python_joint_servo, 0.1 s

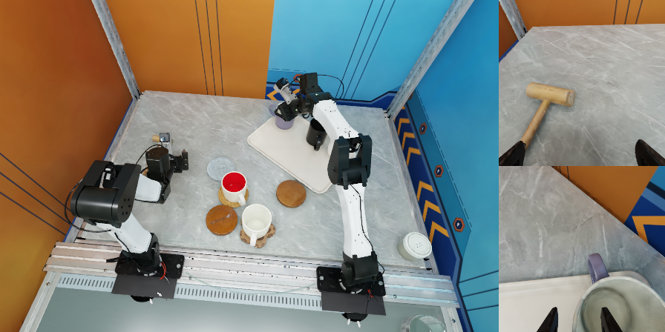R joints 15 145 134 -38 -22 -23, 599 -73 103, 49 53 -70, 73 -68 0, 35. L joints -2 91 20 47 -10 0, 381 321 66, 91 14 -40, 12 -99 -7, 93. Camera -192 10 867, 56 2 -83, 8 -100 3
right.servo_j([0.270, 2.530, 2.336, -0.662, -0.387, -0.402])
right.gripper.move(0.035)
left.servo_j([-0.033, 1.585, 0.350, 0.819, -0.169, -0.005])
left.gripper.move(0.093)

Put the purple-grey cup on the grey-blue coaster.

right.servo_j([0.272, 2.547, 2.330, -0.657, -0.386, -0.401])
right.gripper.move(0.036)
